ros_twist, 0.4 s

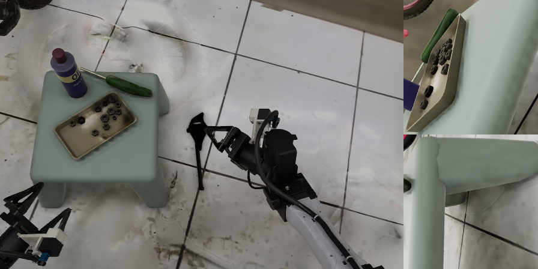R 376 -120 198, 62 68 -39, -2 -49 -87, 92. L 222 246 216, 80 -59 -12, -41 -39 -82, 92. Camera 29 -3 1071, 38 -8 -92, -3 -100 8

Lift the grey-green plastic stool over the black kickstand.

right_twist: {linear: {x: 0.032, y: 0.095, z: -0.018}, angular: {x: 0.44, y: -0.06, z: -0.04}}
right_gripper: {position: 0.092}
left_twist: {linear: {x: -0.008, y: -0.044, z: -0.044}, angular: {x: 0.26, y: -0.47, z: -0.43}}
left_gripper: {position: 0.092}
